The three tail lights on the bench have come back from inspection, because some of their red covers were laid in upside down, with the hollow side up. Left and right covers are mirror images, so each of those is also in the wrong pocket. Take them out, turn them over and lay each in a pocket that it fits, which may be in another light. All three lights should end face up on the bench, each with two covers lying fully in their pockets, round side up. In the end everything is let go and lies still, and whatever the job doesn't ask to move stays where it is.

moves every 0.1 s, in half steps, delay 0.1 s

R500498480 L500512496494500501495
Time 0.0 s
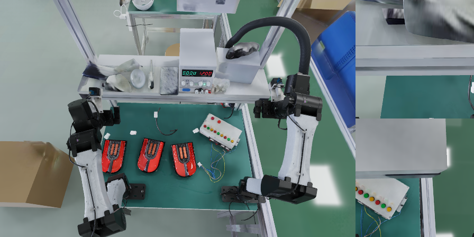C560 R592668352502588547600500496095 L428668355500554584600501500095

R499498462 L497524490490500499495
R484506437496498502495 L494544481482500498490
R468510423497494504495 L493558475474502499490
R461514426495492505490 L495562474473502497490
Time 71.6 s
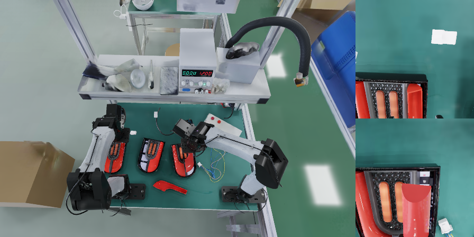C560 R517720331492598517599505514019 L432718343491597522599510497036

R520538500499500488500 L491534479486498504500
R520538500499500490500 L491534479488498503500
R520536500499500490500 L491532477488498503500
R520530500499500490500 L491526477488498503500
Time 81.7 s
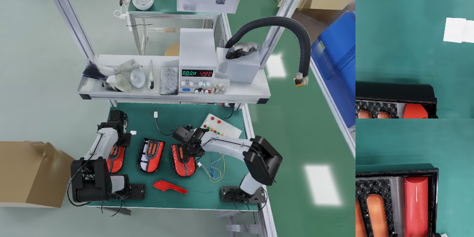C560 R519732330498599516599500512030 L431731341489598517599512497028

R498494502
R498494502 L500500500500498500495
R498494502 L500500500500498500495
R498494502 L500500500500498500490
R498496502 L501500496498498500490
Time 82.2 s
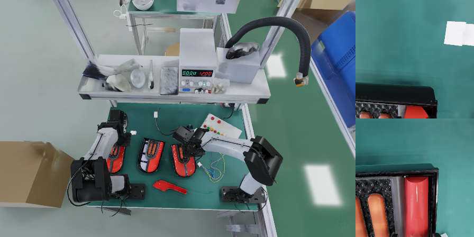C560 R519732330497599516599501512030 L431731342489598518599512497022

L501500494498498498490
L501500494498498498491
L501500492498498498495
L501500494498500498495
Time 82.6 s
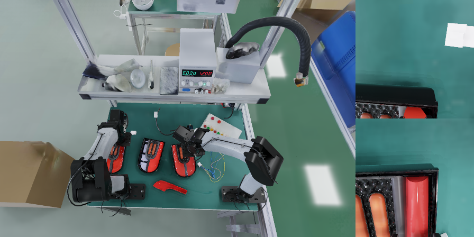C560 R519732330497599516599501512030 L431731342488598518599512498018

L501500494498498498495
L503500494498500498505
L503500494
L503500494
L503500494
L503500494
L503502494
L501500494
L501500494
L501500494
L503500494
L503500494
L503500494
L503500496
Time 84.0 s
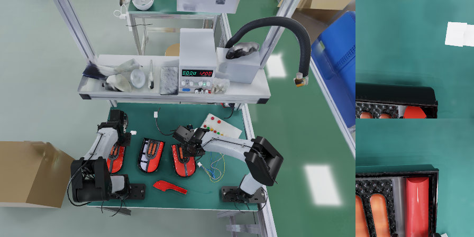C560 R519732330497599517599501512030 L431731342488598517599512498019

L501500496
L501500496
L501500496
L503500496
L503500496
L503500496
L501500496
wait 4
R500484500 L502486498
R500468502 L501472496
R494448485498490496520 L507444495498504500500
R488434469497480494520 L516420496498508500500
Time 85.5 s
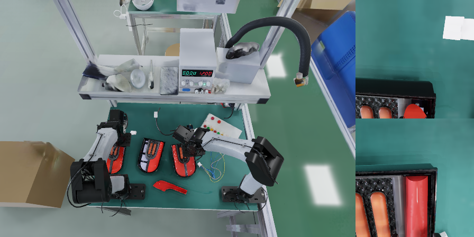C560 R518729330497599517599501513039 L431728341489598517599512497019

R490446449497468490511 L538420495496518500500
R498464436496462486500 L557432491490528501500
R508482447494468487500 L553458485488526501500
R506488449496466486500 L557472485486526502500
